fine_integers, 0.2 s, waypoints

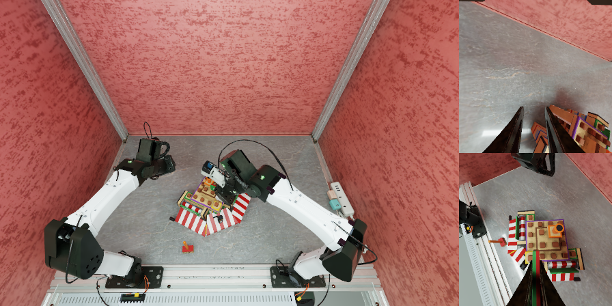R 232 -4 251, 29 55 -78, 89 -46 0, 7. L 382 203 194, 63 -16 -76, 14 -94 31, 32. Camera -122 -36 893, 63 -1 -77, -1 -100 1
23246,-357,25121,-22900,-13884,-8041,744,38185,20325,19447,27116,3430,9309,3232

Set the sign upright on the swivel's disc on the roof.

22906,164,25293,-22639,-13819,-8117,0,38176,20322,19476,27098,3594,9270,3240
